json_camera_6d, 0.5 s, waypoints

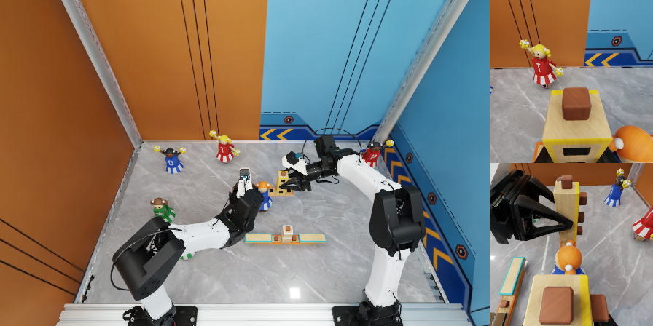R 132 65 882, -87 31 37, 1 -76 65, 43. L 1 73 878, 1 -56 83, 100 1 -1, 31. Camera 883, 0 -64 -77
{"right": {"position": [0.132, 0.065, 0.882], "rotation": [-0.485, -0.575, -0.659, 0.010, -0.758, 0.653], "gripper": 0.043}, "left": {"position": [0.001, 0.073, 0.878], "rotation": [0.001, -0.827, -0.562, 1.000, 0.009, -0.012], "gripper": 0.031}}

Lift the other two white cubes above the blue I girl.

{"right": {"position": [0.140, 0.068, 0.879], "rotation": [-0.496, -0.575, -0.651, 0.007, -0.752, 0.659], "gripper": 0.068}, "left": {"position": [-0.001, 0.078, 0.873], "rotation": [0.001, -0.830, -0.557, 1.000, 0.007, -0.008], "gripper": 0.057}}
